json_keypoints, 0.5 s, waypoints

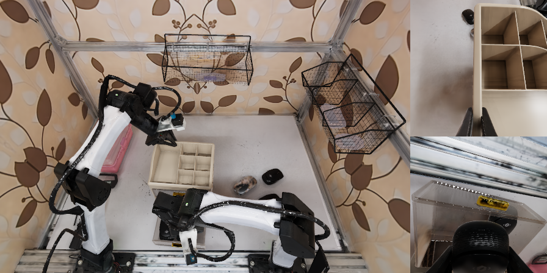R 89 24 115, 5 18 -98, -23 96 17, 60. L 334 64 278, -5 -63 -77, -100 8 0, 9. Camera -129 -58 883, 63 1 -78, 1 -100 -1
{"right": {"points": [83.2, 1.9, 232.5, 98.1, -14.4, 108.0, 80.0, 62.2, 121.4]}, "left": {"points": [339.4, 139.3, 371.1, 319.1, 64.6, 278.3, 348.1, 62.4, 278.3]}}

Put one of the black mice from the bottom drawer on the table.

{"right": {"points": [80.5, -5.7, 246.8, 92.1, -17.7, 122.3, 76.7, 53.5, 136.1]}, "left": {"points": [339.4, 139.3, 371.1, 322.3, 64.4, 278.3, 345.0, 62.6, 278.3]}}
